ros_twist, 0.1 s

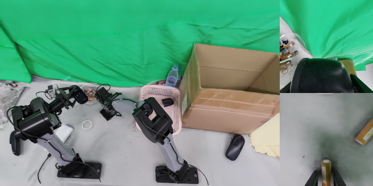R 306 134 14, 22 25 -94, 77 -64 1, 26. L 360 307 145, 79 -62 -2, -6 -11 99, 77. Camera -109 -40 877, 55 0 -84, 4 -100 2

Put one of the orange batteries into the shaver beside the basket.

right_twist: {linear: {x: -0.003, y: 0.004, z: 0.000}, angular: {x: 0.02, y: 0.02, z: 0.01}}
right_gripper: {position: 0.000}
left_twist: {linear: {x: 0.000, y: 0.000, z: 0.000}, angular: {x: 0.00, y: 0.00, z: 0.00}}
left_gripper: {position: 0.036}
